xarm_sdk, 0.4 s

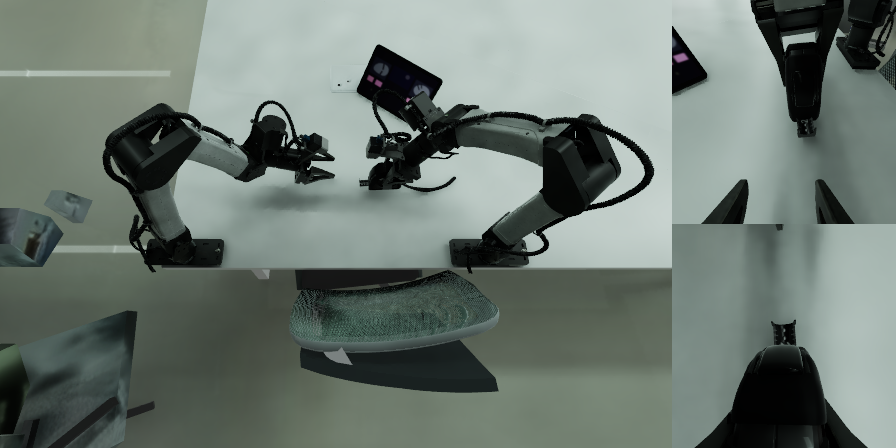R 193 -131 82, -13 55 -83, 99 -1 -17, 43. L 218 18 81, -1 -94 -35, -100 0 2, 48. Camera -205 2 856, 32 0 -95, 0 -100 0
right.set_servo_cartesian([193.4, -130.6, 81.8, -168.7, -32.6, 83.2])
right.set_gripper_position(392)
left.set_servo_cartesian([218.4, 17.5, 80.7, 175.9, -69.5, -86.4])
left.set_gripper_position(433)

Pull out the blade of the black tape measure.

right.set_servo_cartesian([212.1, -115.5, 108.2, -176.1, -37.6, 87.1])
right.set_gripper_position(0)
left.set_servo_cartesian([220.8, 13.7, 82.5, 178.7, -70.3, -88.5])
left.set_gripper_position(427)
